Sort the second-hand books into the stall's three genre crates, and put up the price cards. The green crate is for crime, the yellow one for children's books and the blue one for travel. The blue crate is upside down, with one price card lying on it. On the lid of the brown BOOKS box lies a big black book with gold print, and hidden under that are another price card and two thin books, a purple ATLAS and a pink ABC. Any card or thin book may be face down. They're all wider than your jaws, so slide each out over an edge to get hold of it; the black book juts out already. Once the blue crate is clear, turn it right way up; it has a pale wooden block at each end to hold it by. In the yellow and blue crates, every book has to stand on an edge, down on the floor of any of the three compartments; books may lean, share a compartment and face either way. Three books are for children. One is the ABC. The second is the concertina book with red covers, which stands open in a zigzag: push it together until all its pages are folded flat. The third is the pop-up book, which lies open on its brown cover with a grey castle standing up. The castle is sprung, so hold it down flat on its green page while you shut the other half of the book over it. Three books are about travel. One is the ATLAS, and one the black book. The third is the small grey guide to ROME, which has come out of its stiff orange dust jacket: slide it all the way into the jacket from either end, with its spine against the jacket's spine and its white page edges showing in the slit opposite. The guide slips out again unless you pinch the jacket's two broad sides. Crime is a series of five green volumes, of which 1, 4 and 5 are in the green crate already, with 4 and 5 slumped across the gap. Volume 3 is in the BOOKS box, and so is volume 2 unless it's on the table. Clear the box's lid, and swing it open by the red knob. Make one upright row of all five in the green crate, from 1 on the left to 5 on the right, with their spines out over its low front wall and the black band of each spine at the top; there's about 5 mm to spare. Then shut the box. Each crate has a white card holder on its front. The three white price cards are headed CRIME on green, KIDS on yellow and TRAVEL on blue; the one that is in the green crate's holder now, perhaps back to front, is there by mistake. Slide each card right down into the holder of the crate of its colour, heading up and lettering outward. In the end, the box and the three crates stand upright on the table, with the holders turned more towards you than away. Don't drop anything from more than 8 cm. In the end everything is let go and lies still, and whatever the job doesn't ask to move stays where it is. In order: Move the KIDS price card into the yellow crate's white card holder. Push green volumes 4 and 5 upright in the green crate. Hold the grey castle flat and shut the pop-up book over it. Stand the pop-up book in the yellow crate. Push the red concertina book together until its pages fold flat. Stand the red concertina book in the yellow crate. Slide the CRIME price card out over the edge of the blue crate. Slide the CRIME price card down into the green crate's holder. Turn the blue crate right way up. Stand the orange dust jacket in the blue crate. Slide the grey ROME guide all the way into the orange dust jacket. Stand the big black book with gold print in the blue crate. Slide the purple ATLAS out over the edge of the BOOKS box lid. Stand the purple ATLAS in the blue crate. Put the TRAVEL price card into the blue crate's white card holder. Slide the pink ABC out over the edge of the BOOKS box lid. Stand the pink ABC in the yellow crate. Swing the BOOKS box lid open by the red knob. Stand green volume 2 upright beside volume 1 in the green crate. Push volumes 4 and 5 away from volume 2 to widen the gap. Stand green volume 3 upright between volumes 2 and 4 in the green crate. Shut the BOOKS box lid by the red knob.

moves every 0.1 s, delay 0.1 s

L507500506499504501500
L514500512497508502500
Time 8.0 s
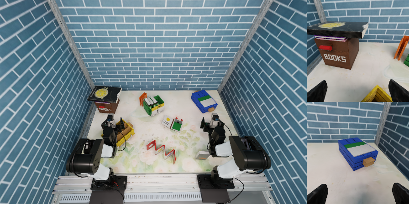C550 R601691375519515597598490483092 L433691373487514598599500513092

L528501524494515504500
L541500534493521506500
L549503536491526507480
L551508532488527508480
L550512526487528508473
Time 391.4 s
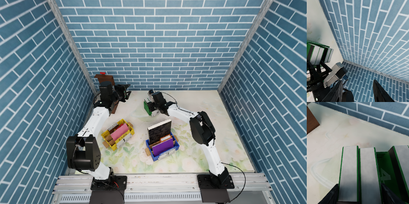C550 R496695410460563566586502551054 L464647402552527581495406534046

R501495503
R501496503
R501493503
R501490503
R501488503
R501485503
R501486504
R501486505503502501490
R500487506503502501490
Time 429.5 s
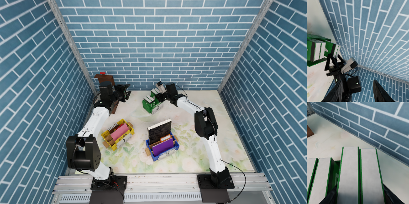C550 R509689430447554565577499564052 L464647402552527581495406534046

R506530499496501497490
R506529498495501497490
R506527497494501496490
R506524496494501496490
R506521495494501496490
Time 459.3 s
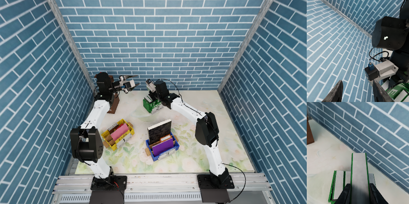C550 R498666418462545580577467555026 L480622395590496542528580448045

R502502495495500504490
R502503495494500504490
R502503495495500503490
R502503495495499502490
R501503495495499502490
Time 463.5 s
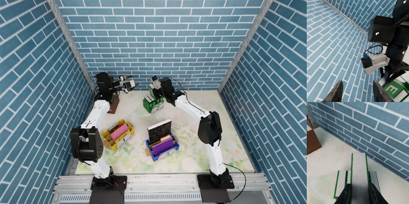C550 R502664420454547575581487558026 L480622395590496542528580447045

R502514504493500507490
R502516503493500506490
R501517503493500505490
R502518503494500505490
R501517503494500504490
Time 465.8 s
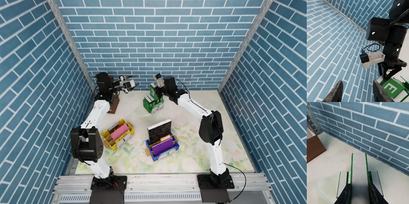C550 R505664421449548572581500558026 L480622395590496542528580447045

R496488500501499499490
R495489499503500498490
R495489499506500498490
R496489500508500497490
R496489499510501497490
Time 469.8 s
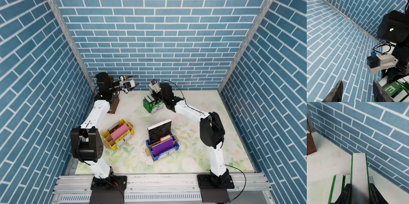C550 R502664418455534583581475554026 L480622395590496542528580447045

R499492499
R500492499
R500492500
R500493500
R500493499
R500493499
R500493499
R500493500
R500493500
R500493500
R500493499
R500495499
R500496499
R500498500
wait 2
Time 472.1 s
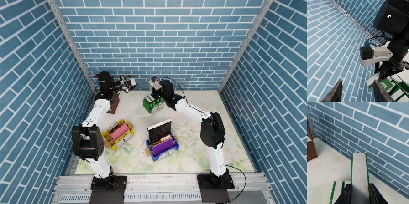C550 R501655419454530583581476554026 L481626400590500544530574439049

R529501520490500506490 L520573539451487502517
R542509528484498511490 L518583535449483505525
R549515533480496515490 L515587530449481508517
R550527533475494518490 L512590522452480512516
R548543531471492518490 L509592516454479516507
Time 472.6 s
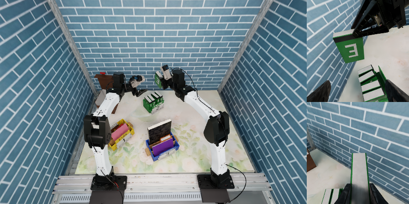C550 R517642429450526582584491554026 L488652415581530550541533415084

R531561520469491514490 L505589508459480518500
R515569509470491511490 L503584503464482519500
R500564500475492507490 L502566499473487515500
R489551496481493504490 L502549498481491512500
R487540496487494502490 L501527496489494507500
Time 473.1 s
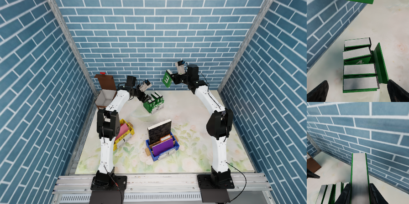C550 R533647437442533575581516556026 L491682420562565544555503417088

R490536499489496501490 L501512497495497504500
R492536501490497500490 L502503497498499502500
R493536502490498500490 L504501497
R494534502491499499490 L505501497
R496526500493499499490 L505500497
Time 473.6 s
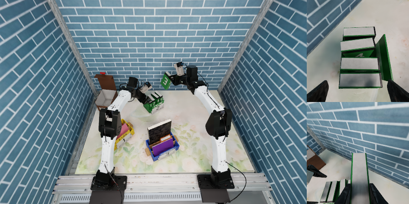C550 R531652437439536571579521557026 L490687419557570542559500419089

R498512499497499499490 L505500498
L504500498
R501496499
R501496500
R501496500
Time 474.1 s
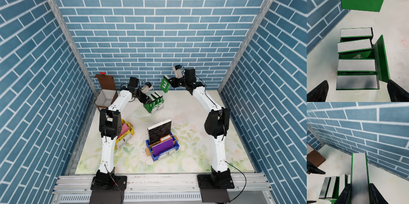C550 R530658437439540568579524557026 L491687419557571541558500419089

R501496500
R501497500
R501497500
R501497500
R501497500
R501497499
R501497499
R501496499
R501495499
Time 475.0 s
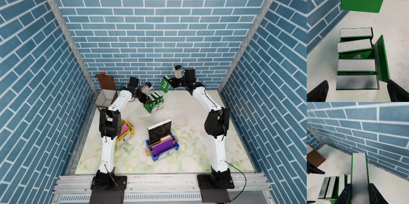C550 R530658437439540568579523557026 L491687419557571541558500419088

R501494500
R500494499
R501494499 L503502503
R501494499 L506503505
R501495499 L510504508500500501500
R500495499 L513505509
R500496500 L513506508499500502500
R500498500 L512507506
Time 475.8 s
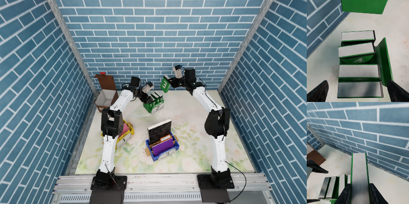C550 R530657437439540568579523557026 L494688421557571542558501418089

L510509506
L508511505
L506509504
L506508504
L507506505
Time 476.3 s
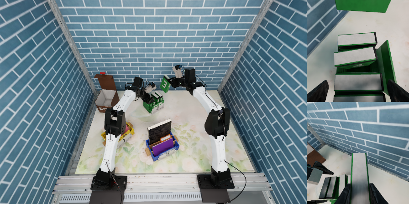C550 R530657436439540568579523557026 L497691423556572541557502418089

L508505505
L506505503
L506505503
L506506504
L507506505
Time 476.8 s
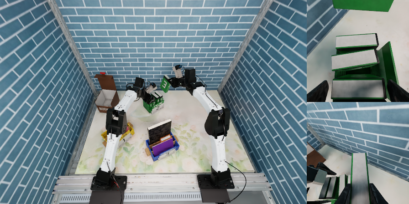C550 R530657436439540568579523557026 L498693424556572541557502418089

L506505504
L505502503
L504499503
L503499503
L503499503
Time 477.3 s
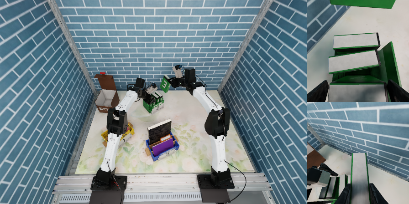C550 R530657436439540568579523557026 L499694425556573540557501418089

L503500502
L502501502
hold
hold
hold
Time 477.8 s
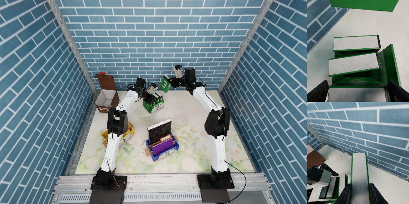C550 R530657436439540568579523557026 L500694425556572541558501419089

hold
L500499500500500499460
L500499500500500500460
L499499500500500500460
L499499500500500500460
L500499500500500500460
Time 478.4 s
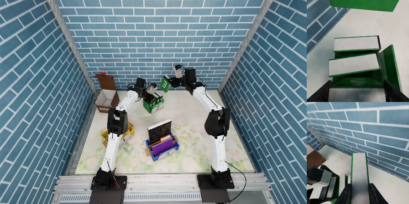C550 R530657437439540568579523557026 L500694425556572541558501419076

L499495500
L499492500
L499489500
L498487499
L496488499
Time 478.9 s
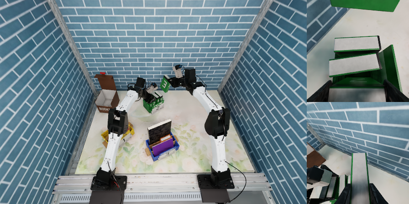C550 R530657437439540568579523557026 L500694425556573540558500419076

L495490498
L495491497
L494491497
L494491497
L495491497
L495489497
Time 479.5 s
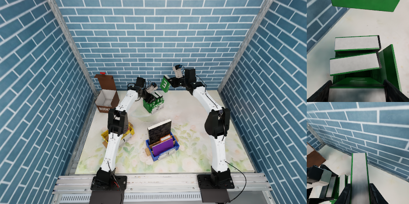C550 R530657437439540568579523557026 L500694425555573540558500419076

L495489497
L496489497
L496489497
L497490498
L498490498
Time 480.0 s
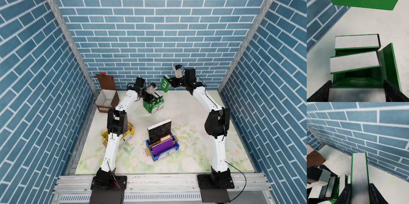C550 R530657437439540568579523557026 L499694425556573540558500419076

L499491499
L499492499
L499494499
L500497499
hold
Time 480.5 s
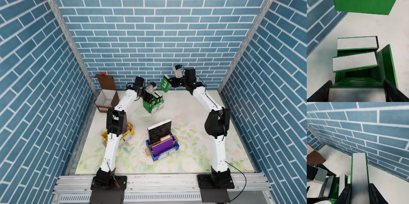C550 R530657437439540568579523557026 L498691424556572540558501418076

hold
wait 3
L500504500
L500507500
L500508500
L500511501
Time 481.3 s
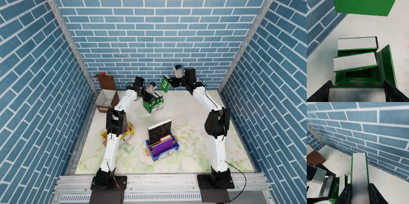C550 R530657437439540568579523557026 L498691424556572541558501418076

L500514501
L500512501
L500510501
L500507501
L500507501
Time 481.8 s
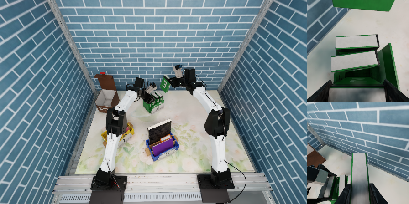C550 R530657437439540568579523557026 L498693424557572541558501418076

L500506501
L500506501
L500505501
L500505501
L500505501
L500505501
L500504501
L500504501
L500504501
L500504501
L500504501
L500504501
L500504501
L500504501
L500503501
L500503501
L500503501
L500503501499500500516
L500503501499499500516
L500502500499500500515
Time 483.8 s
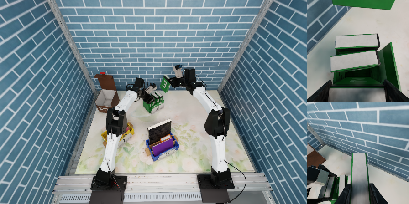C550 R530657437439540568579523557026 L498694424556572541558501418083

hold
hold
hold
L502497499
L502493500500500499500
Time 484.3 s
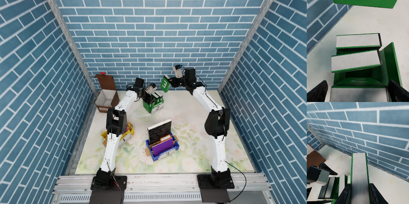C550 R530657437439540568579523557026 L498694425556572541558501419091

L506494502501500497500
L510497503502501496500
L512498505503501495500
L515499506503501494500
L517500506503501493500
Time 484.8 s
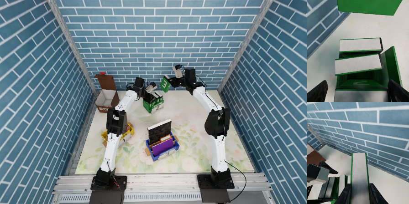C550 R530657437439540568579523557026 L499693426557570543559502419091

L517501506503501492500
L514501505503501494500
L514502503502502494500
L515504503502502495500
L515505502502502495500
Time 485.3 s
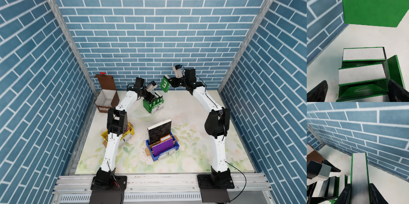C550 R530657437439540568579523557026 L501692429561565546559501420091

L515504503502502495500
L515504503502502495500
L513505502502501496500
L511504501501501497500
L509503500
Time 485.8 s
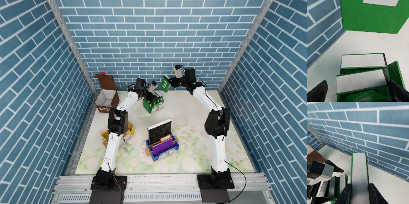C550 R530657437439540568579523557026 L504692431564561547559500419091

L507503499
L507503498
L507502498
L507503498
L505503498
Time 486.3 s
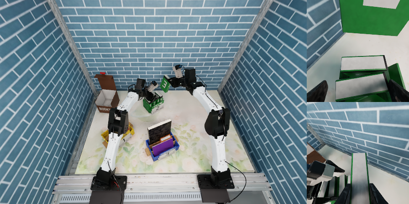C550 R530657437439540568579523557026 L505692431564560547559501419091

L503502498
L502503498
L500503498
L500502498
L500502499
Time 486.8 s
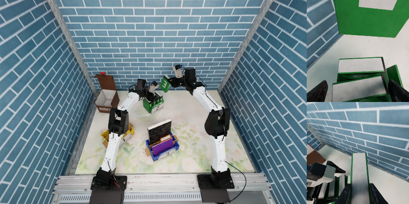C550 R530657437439540568579523557026 L506693431565560547558500419091

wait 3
L501499500
L502498500
L502499500500500500494
L502498500501500500494
L501497501501500500488
L500497501501500500488
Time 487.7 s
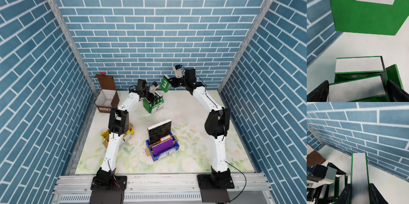C550 R530657437439540568579523557026 L506694431565560546558500419084

L500497501501499500488
L500497501501500500488
L500497501501500500494
L500497501501500500494
L500497501501500500494
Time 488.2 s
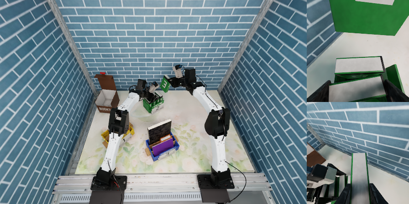C550 R530657437439540568579523557026 L506694431565560546558500419078

L500497501501500500504
L500497501
L500497501
L500498501
L500497501
L500497501
L500497501
L500497501
L500498501
L500498501
L500498501
L500498501
L500494501
L500491500
L500491500
L499492500
L499495501
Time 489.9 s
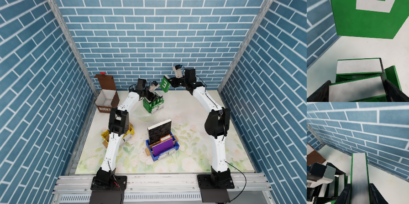C550 R530657437439540568579523557026 L506692431565560546558500419079

L498497501501501500500
L498498501501502500500
hold
L499500500501503499500
L500499500501504499500
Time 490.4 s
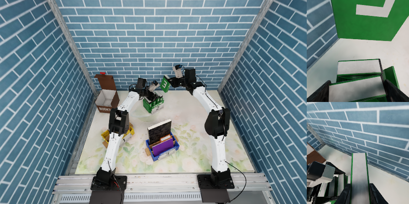C550 R530657437439540568579523557026 L506691431565560546558500418079

L501499500501504499500
L501499500501504498500
L500499499500503498500
L499499500500503498500
L499499500
